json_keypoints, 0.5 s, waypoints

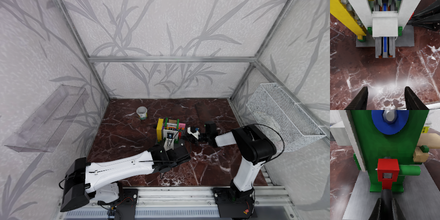R 320 -78 57, 15 94 -32, 99 -16 1, 16. L 173 41 156, 49 -9 -87, -18 -98 0, 53. Camera -51 61 800, 64 -1 -77, -1 -100 0
{"right": {"points": [302.4, -190.2, 95.1, 302.5, -75.1, 56.4, 338.2, -80.8, 56.7]}, "left": {"points": [114.4, 51.1, 260.1, 166.5, 4.7, 155.9, 179.5, 76.6, 155.9]}}

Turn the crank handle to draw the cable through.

{"right": {"points": [274.8, -187.0, 104.8, 284.6, -74.0, 64.3, 304.5, -77.5, 64.4]}, "left": {"points": [114.3, 51.4, 260.1, 166.3, 4.5, 155.9, 179.4, 77.2, 155.9]}}
